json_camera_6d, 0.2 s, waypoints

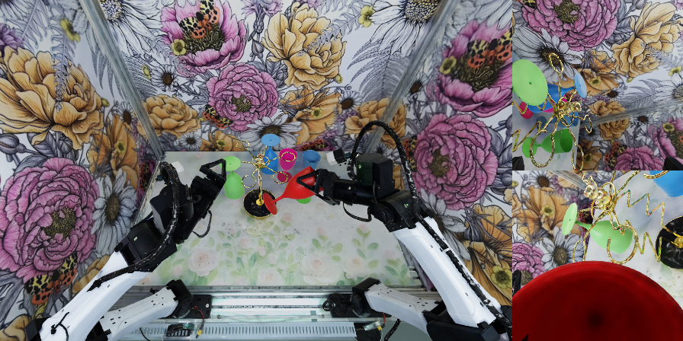R 148 42 633, -76 -10 64, 57 37 73, 80. L -107 10 590, 32 -62 72, 41 -59 -70, 93. Camera 878, 0 -65 -76
{"right": {"position": [0.148, 0.042, 0.633], "rotation": [0.308, -0.925, 0.221, 0.573, 0.365, 0.734], "gripper": 0.080}, "left": {"position": [-0.107, 0.010, 0.590], "rotation": [-0.852, -0.519, -0.069, 0.414, -0.588, -0.695], "gripper": 0.093}}

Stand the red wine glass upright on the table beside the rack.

{"right": {"position": [0.161, 0.064, 0.671], "rotation": [0.198, -0.973, 0.121, 0.734, 0.229, 0.639], "gripper": 0.039}, "left": {"position": [-0.098, 0.008, 0.601], "rotation": [-0.689, -0.713, -0.133, 0.611, -0.471, -0.636], "gripper": 0.093}}
